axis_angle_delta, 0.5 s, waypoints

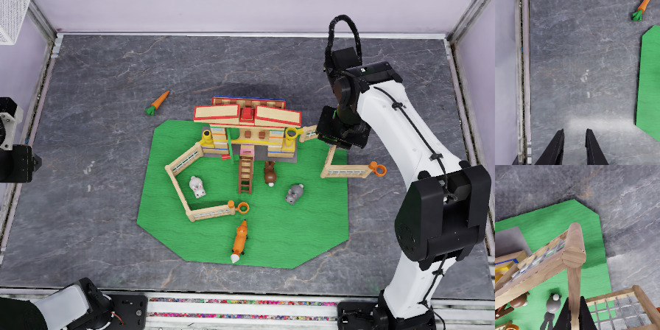R 362 -198 104, 2 2 -100, -32 -95 -3, 8. L 266 415 196, 41 -1 -91, 1 -100 1, 21. Camera -1 -28 863, 38 3 -93, 3 -100 -2

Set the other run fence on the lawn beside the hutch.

right position: 0.0 0.0 -0.4; rotation: -1.00 -0.06 0.06 1.0; gripper: 0.0
left position: 0.0 0.0 0.0; gripper: 2.2
